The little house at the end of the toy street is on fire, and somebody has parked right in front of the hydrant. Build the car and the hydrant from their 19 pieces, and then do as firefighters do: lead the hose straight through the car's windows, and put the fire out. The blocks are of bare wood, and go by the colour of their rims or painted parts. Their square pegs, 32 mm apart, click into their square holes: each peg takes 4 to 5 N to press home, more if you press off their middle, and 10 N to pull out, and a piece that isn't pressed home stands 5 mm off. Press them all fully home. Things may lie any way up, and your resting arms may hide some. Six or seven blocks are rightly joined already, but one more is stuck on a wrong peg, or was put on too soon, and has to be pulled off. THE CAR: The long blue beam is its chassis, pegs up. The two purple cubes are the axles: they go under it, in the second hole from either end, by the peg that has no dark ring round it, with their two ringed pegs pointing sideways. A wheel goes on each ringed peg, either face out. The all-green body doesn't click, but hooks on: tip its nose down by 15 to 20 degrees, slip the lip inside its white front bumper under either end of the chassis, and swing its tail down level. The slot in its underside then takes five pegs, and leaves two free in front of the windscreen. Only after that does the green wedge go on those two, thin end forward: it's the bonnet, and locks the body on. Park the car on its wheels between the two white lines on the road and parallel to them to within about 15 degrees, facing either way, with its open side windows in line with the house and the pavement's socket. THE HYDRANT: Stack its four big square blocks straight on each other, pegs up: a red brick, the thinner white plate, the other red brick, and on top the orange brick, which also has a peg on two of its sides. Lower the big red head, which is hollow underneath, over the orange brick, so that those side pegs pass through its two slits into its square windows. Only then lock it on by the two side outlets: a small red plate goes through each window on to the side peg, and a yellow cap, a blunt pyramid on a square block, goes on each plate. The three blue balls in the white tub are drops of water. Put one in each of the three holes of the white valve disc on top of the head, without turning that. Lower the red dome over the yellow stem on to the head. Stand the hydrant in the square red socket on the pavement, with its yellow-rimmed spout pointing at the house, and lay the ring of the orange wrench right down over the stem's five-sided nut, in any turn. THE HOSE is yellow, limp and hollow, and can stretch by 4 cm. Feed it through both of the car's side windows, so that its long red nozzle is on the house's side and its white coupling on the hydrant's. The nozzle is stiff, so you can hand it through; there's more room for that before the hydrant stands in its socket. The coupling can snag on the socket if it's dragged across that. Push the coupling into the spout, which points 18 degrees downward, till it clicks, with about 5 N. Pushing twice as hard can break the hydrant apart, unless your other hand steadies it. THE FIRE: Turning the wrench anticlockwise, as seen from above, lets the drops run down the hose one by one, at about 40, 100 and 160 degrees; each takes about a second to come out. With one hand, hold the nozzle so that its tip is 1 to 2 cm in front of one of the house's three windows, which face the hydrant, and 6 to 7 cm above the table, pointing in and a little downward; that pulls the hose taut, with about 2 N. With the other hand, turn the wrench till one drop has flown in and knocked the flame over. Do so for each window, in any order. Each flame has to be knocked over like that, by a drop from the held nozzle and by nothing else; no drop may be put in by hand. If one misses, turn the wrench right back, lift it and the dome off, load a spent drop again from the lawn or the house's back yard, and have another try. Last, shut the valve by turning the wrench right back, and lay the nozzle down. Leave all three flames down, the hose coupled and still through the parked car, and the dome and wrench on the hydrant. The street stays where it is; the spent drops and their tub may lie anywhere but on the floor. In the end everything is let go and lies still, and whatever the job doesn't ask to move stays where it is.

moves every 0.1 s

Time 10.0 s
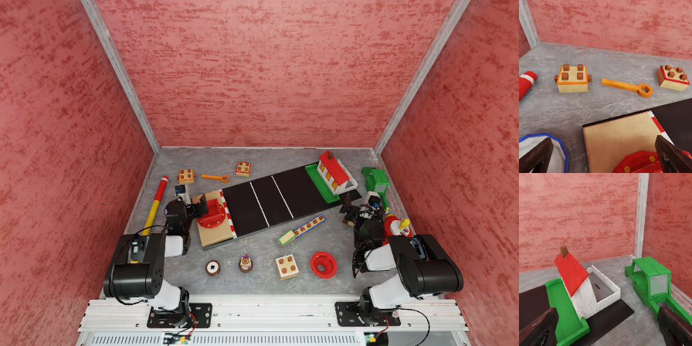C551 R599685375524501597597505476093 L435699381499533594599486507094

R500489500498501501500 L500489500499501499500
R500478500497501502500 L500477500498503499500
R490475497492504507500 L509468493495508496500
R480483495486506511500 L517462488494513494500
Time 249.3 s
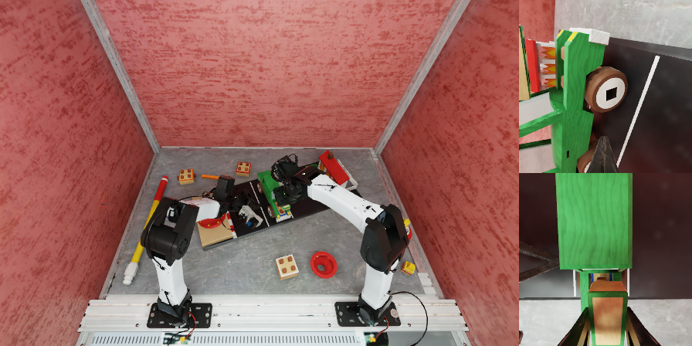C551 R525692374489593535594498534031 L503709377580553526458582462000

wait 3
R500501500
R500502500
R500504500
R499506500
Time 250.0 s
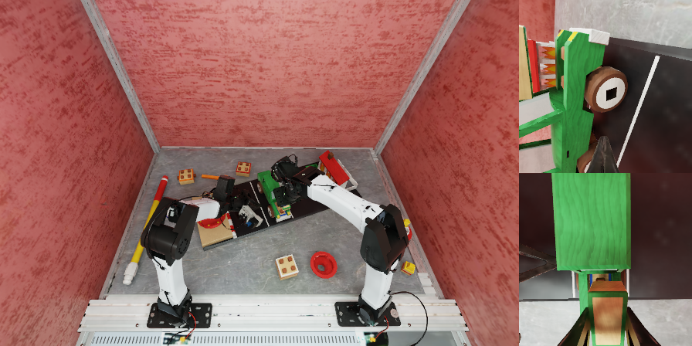C551 R525692374489593536594498534031 L503709377580553526458582462000

R498506499
R496506498
R495506499
R495507500
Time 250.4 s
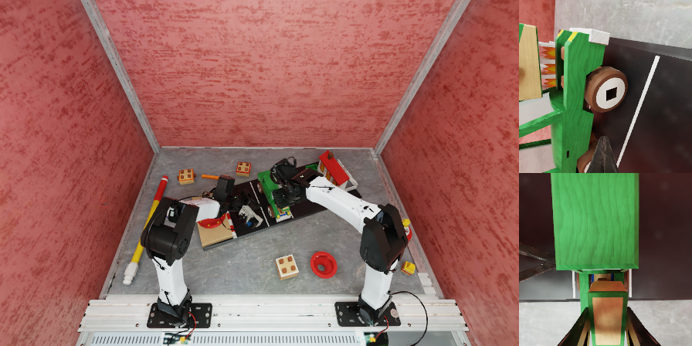C551 R524694374489593535594498534031 L503709377580553526458582462000

R497506501
R497506501
R497505502
R496504502
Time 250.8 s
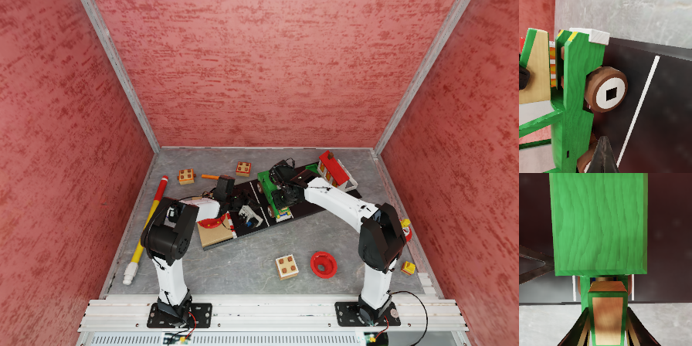C551 R524696374489593536594498534031 L503709377580553526458582462000

R497504502
R498503501
R498501501
hold
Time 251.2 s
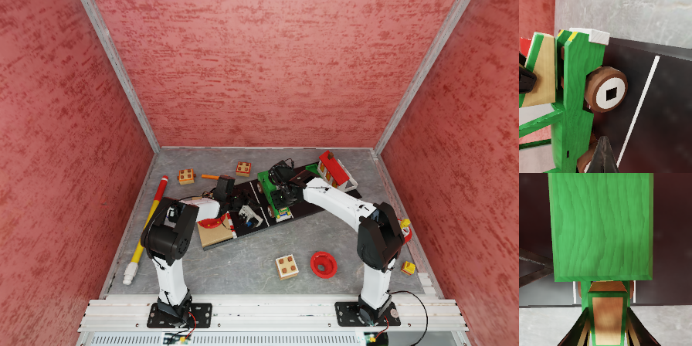C551 R523697375489593535594498534031 L503709377580553526458582462000

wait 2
R503493499
R506487497
R506486497
R506486497
R503486497
R501487497
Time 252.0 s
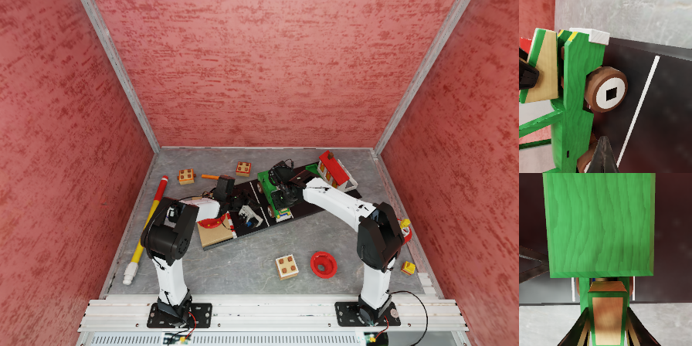C551 R524697374490593534594497534031 L503709377580553526458582462000

R500490498
R499493499
R498495500
R497497501
R497498501
R498500501
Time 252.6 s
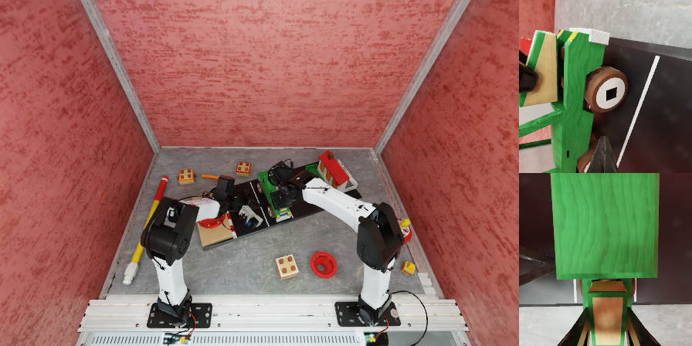C551 R523697374490593535594498534031 L503709377580553526458582462000

R499501501
R500503500
R500503500
R500503500
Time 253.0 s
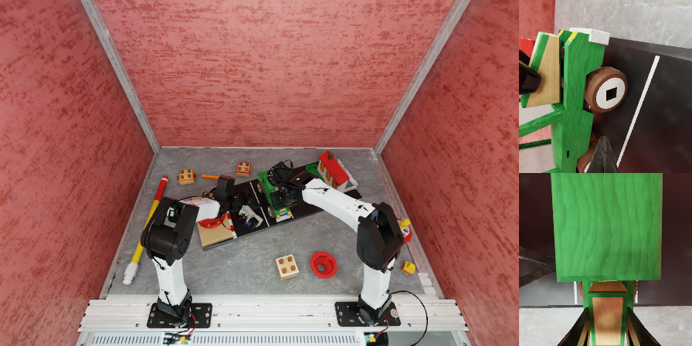C551 R523698374489593536594498534031 L503709377580553526458582462000

R500502500
R500503500
R501503499
R501503499
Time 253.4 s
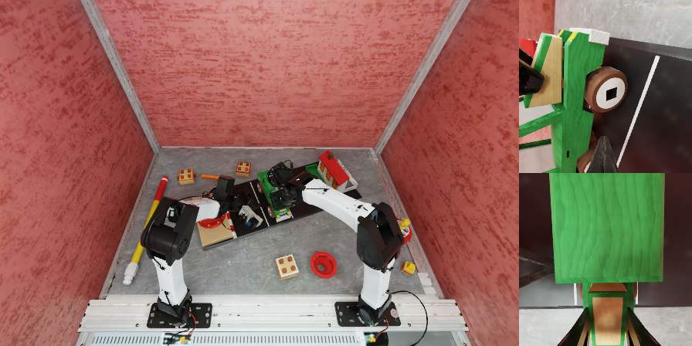C551 R522698374489593536594498534031 L503709377580553526458582462000

R501503499
R501503499
R501504499
R500504498
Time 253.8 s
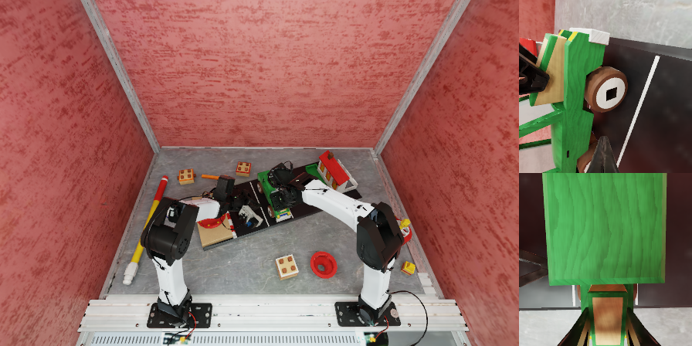C551 R523699374490593536594497534031 L503709377580553526458582462000

R500504498
R501505497
R500502498
R499500499
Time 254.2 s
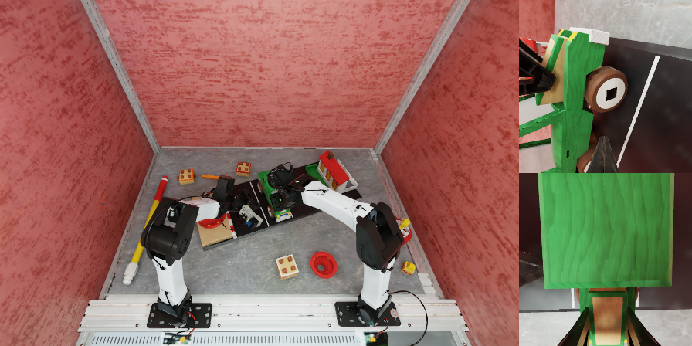C551 R523700374490593537594497534031 L503709377580553526458582462000

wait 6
R500502500
R501506500
R501506500
R501506500
R501506500
R501506500
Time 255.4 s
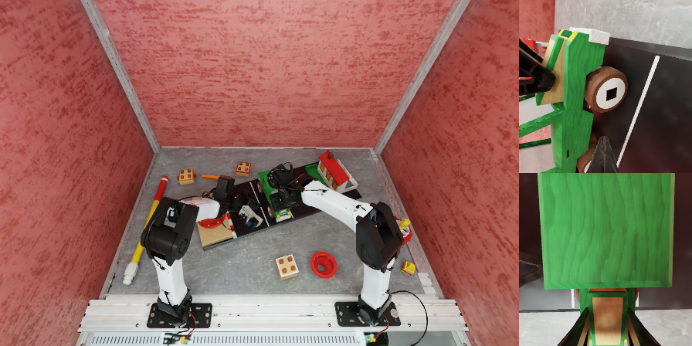C551 R523700374490593536594497534031 L503709377580553526458582462000

R500505499
R500505499
R501505498
R502505497
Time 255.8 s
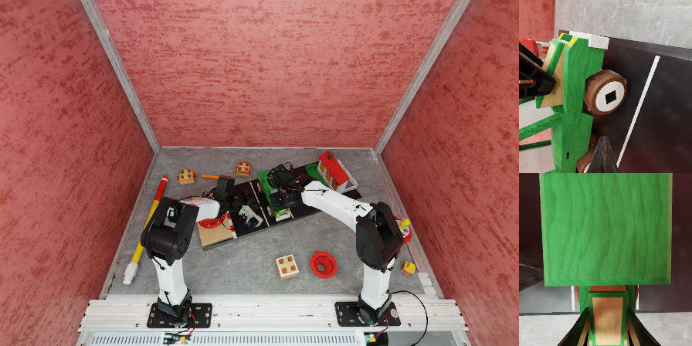C551 R522700375489592538594497533031 L503709377580553526458582462000

R504512493496499498490
R507518489495499497490
R511527483492499495490
R514535477488499493490
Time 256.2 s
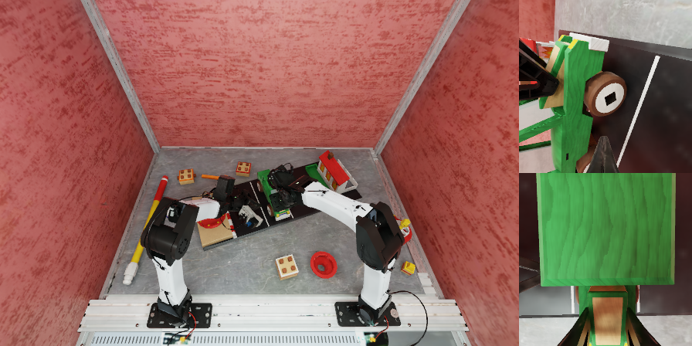C551 R522701376488591539594498533031 L503709377580553526458582462000

R517540474489499492490
R518546472490499492490
R518544473489499494490
R517543474486499494490
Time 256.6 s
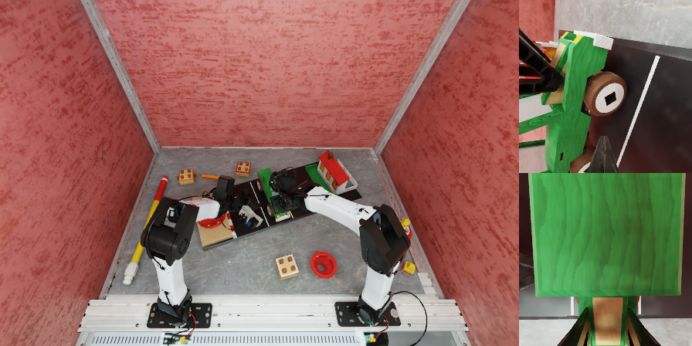C551 R523702375486589543594499534031 L503709377580553526458582462000

R517542474478499490490
R516541470472498487490
R518540468473498484490
R520541463476499482490
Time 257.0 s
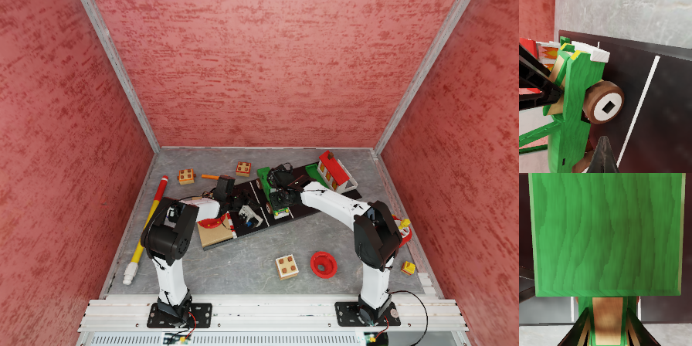C551 R521702378488591540594498533031 L503709377580553526458582462000

R522541460481499485490
R523542464486499487490
R518531471488499491490
R513519478490499494490
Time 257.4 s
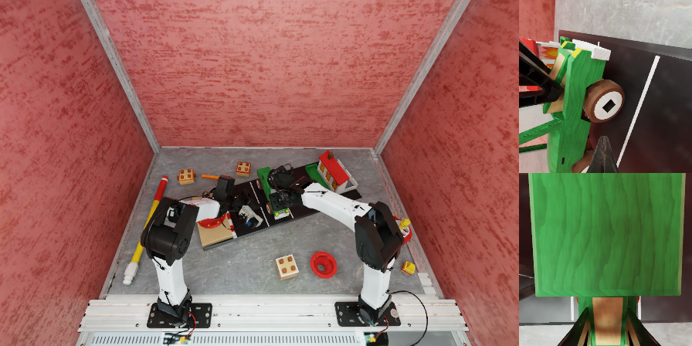C551 R522702377487590541594498533031 L503709377580553526458582462000

R509510484491499495490
R506501489494499497490
R506501489494499497490
R506502490494499497490
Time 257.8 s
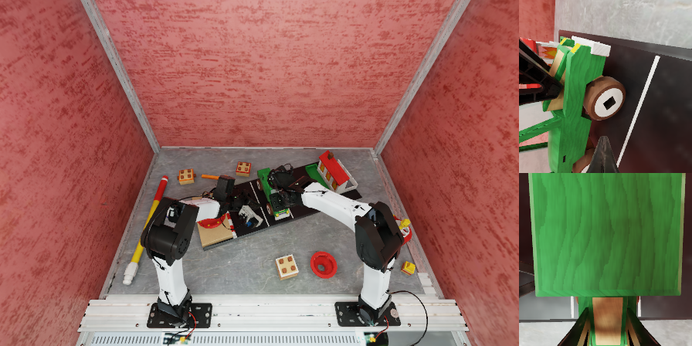C551 R522702376488591540594498533031 L503709377580553526458582462000

R505502491495499497490
R505503491495499497490
R504502492496499497490
R504502493496499498490
R505502493496500498490
R505502493496500498490
R504502492496499497490
R504502492495499497490
R505502492496499497490
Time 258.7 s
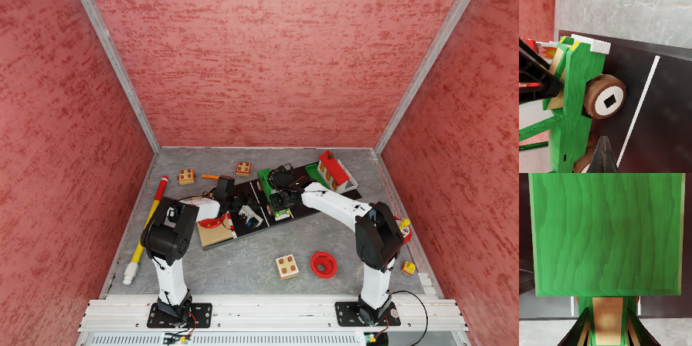C551 R522702376488591539594498533031 L503709377580553526458582462000

R505502493496500498490
R505503494496500498490
R505503494496500498490
R502499496497500498490
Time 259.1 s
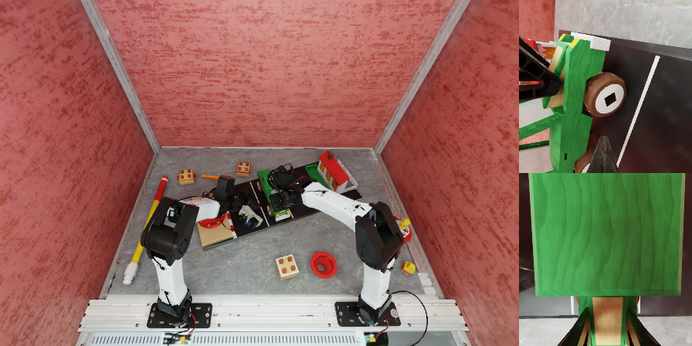C551 R522702375488592538594498534031 L503709377580553526458582462000

R500495498498500499490
R500494499
R501492500
R501493500
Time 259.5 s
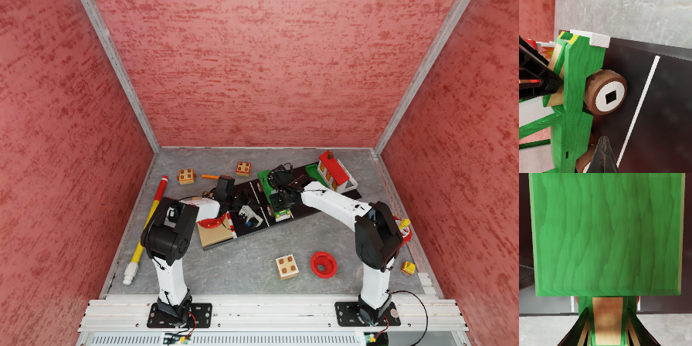C551 R522702375489592537594498533031 L503709377580553526458582462000

R500493500
R499493501
R499493502
R499493502
R499493502
R499493502
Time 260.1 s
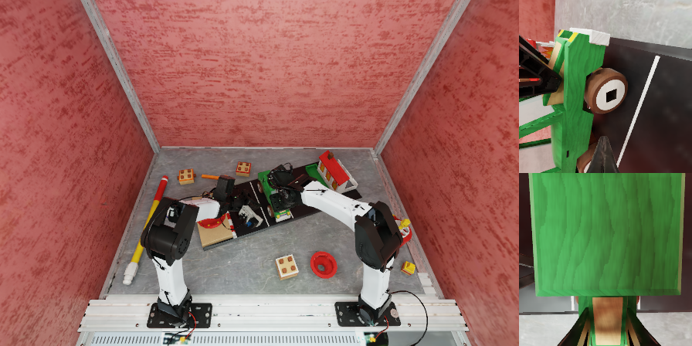C551 R522702375489593536594498533031 L503709377580553527458582462000

R500493502
R500493501
R499494501
R499494501
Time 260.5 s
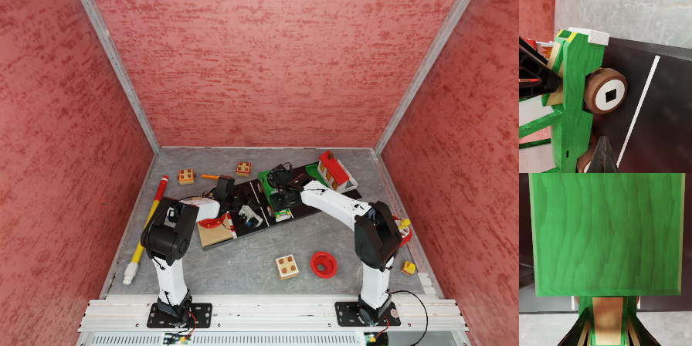C551 R522702375490593536594498533031 L503709377580553527458582462000

R499494501
R499494501
R499494501
R499494501
R499494501
R499495502
R499495502
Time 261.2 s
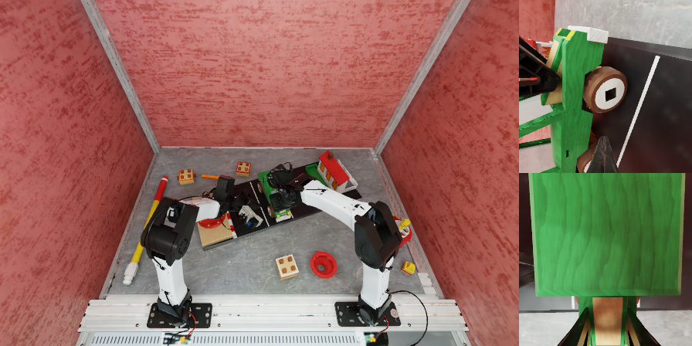C551 R523701374490593535594498534031 L503709377580553527458582462000

R499495502
R498495502
R498495502
R498495502
R498495502
R499495502
R499495503
R499495503
R498495502
R498495502501499501530
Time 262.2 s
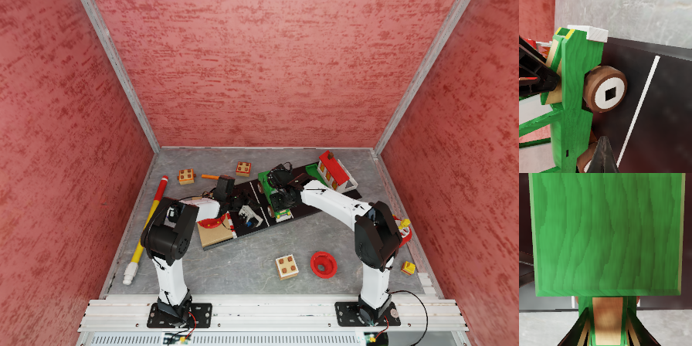C551 R523701374490593535594498534032 L503709377580553527458582462000

R498495502501499501530
R498496502502500501526
hold
R502502499
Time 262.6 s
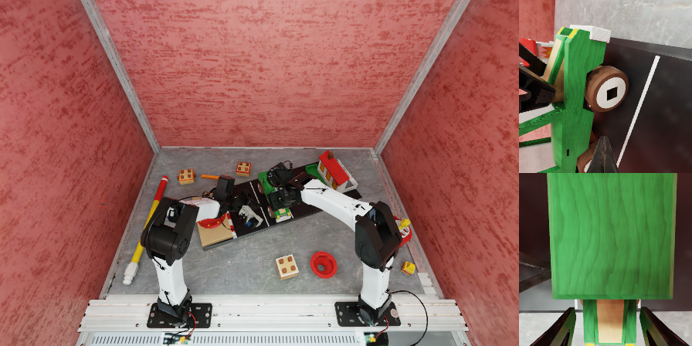C551 R522700375488593536594499534060 L503709377580553527458582462000

R502502500
R502502500
R502502499
R502502500
R502502500
R502501500
R502502500
R502502499
R502502499
R502502499
R502502500
R502502500
R502502500
R502502499
R502502499
R503502499
R503502499
R503502499
R503502498
R503502498
R503502499
R503502498
R503502498
R503502498
R503502499
R503502499
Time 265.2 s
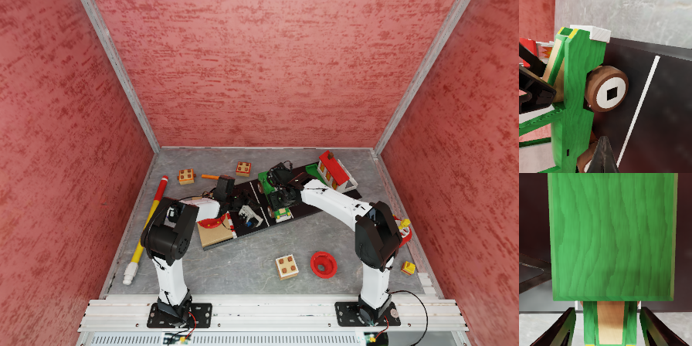C551 R522700375488593536594499534060 L503709377580553527458582462000

R502501499
R502501499
R502501499
R504492496500498499500 L496494499498496498500
R505483492501495499500 L492488498496492496500
R505478490502488499500 L492479499493485493500
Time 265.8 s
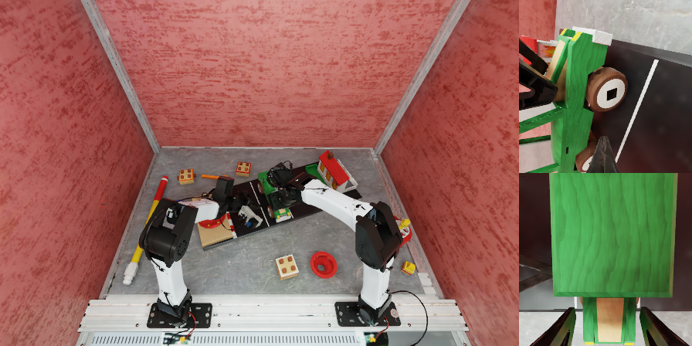C551 R522699375488592536593498536060 L502708376580553528461582458000

R504473488504481499500 L494471502492480491500
R504475488504476498500 L490471506490477489540
R505480487504473497500 L485475507489475489540
R505483490503472496484 L478483506488475489525
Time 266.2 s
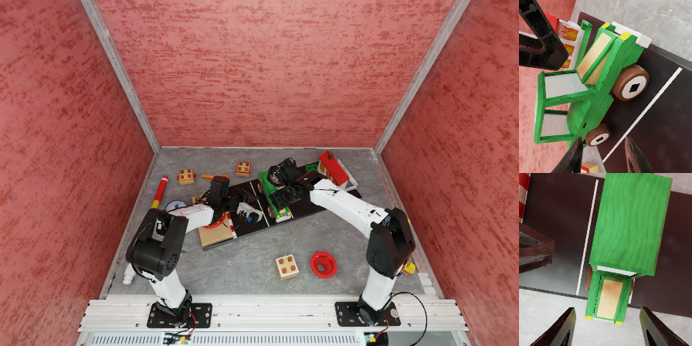C551 R522690373481590539586496551060 L499700376579549538476581446039

R504484493503471495484 L473489506488474488500
R502485499503470496492 L469492508488474488500
R501485506504469497500 L469493509489474488500
R502485512505469498500 L470493509490474488500
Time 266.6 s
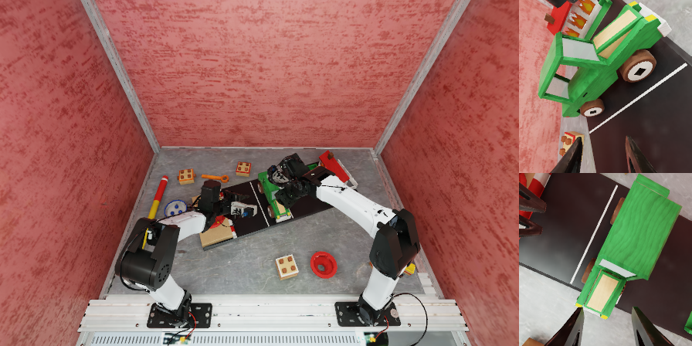C551 R524686374474589536567490574044 L490698375572547551501573431040

R503491514505469498500 L469493508490474488500
R503499514504468497500 L468494508491474488500
R502506513502467496500 L468494509491474488500
R502508513502467496500 L468495508491474488500
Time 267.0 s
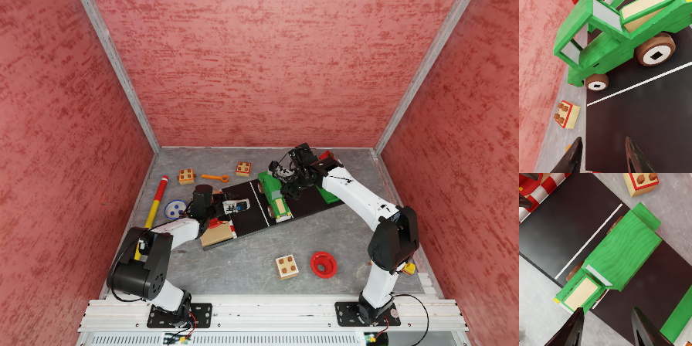C551 R526682381466587534544483588044 L481698376562547562525563427040

R502507512502467497500 L468495508491474488500
R503506511502467497500 L467495507491474488500
R503506510502467497500 L466496507491474488500
R503507510502467497500 L466498506490474488500
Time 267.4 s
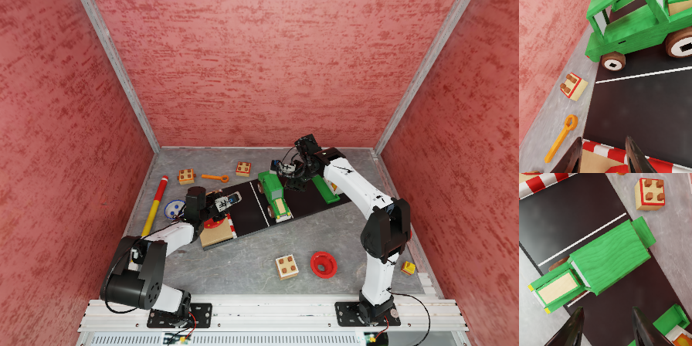C551 R528682388460587529518476595044 L472696377551547572549552430040

R503509508501468497500 L466500504489474488500
R503510507500468498500 L466502503488474488500
R504510506499469498500 L466503502488474488500
R503511503498471498500 L465504501488474489500
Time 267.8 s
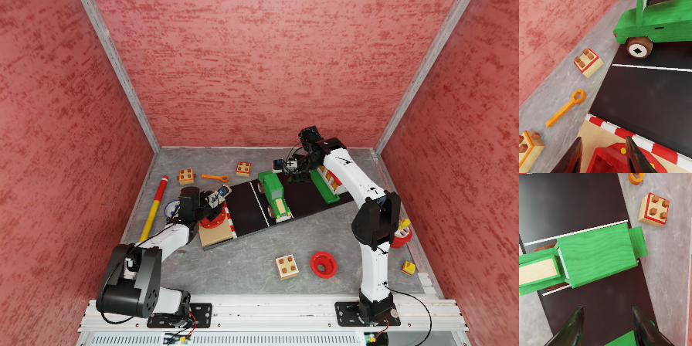C551 R529681394456587524494471595044 L464695378540550577568540438040

R503513500498473498500 L465504501488474489500
R501516497496478499500 L465504501488474489500
R500518498495483499500 L465502502488474489500
R500516495494489500500 L465498503489474489500
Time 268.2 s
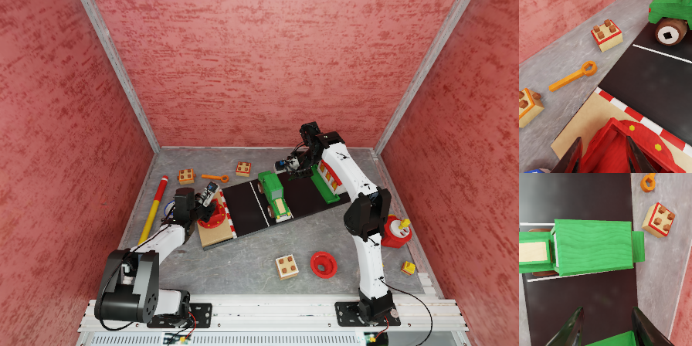C551 R530683398454587517472467590044 L453698377525558577586523455040

R500514492493493501500 L465494505490474489500
R500511490493496501500 L465493505491474489500
R499509491494497501500 L465494504491474489500
R499509493494498501500 L467496503491475490500
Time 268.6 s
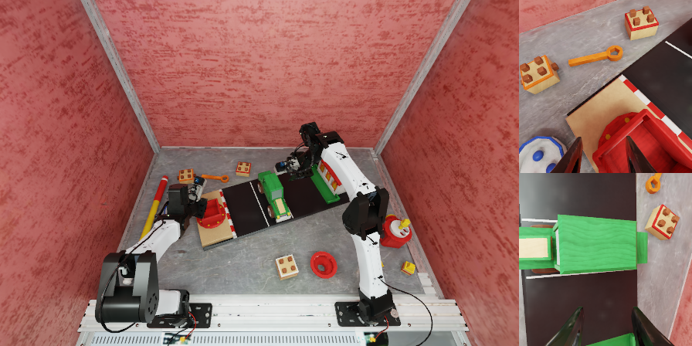C551 R530684398454587516469468589044 L444697378513564576596509475040

R499509493494498502500 L470497503491477491500
R498509493494498502500 L473497503492480493500
R498509494494499502500 L475499503493482494500
R499509494494499502500 L467503502494487496500
